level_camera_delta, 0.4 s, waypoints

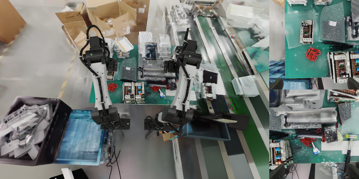R 247 604 452, 1 89 46, 100 2 -5, 94. L -151 598 464, 2 87 49, 100 0 -4, 94. Camera 905, 2 89 46, 100 -2 0

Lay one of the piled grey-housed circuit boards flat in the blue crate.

L534536489490490499492
